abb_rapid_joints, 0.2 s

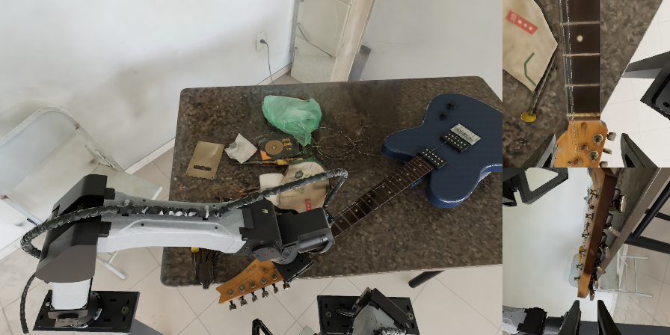R joints 136 141 62 -90 65 -116, -27 -71 40, 93 36 -8, 2 -28 -96, 18. L joints -80 116 92 -46 -9 -21, 106 -142 100, 21 -31 -93, -84 -54 -1, 61. Camera -122 -57 737, 59 1 -81, 2 -100 0
T_ROB_R: MoveAbsJ [135.7,141.0,61.8,-89.5,65.2,-116.1], vmax, fine, tool0;
T_ROB_R: g_MoveTo 18.3;
T_ROB_L: MoveAbsJ [-80.0,115.5,91.8,-46.0,-8.9,-21.1], vmax, fine, tool0;
T_ROB_L: g_MoveTo 61.1;

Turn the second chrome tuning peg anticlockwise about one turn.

T_ROB_R: MoveAbsJ [135.8,141.0,62.1,-86.6,66.6,-115.6], vmax, fine, tool0;
T_ROB_R: g_MoveTo 18.1;
T_ROB_L: MoveAbsJ [-80.0,113.4,92.6,-47.4,-9.9,-23.0], vmax, fine, tool0;
T_ROB_L: g_MoveTo 61.9;
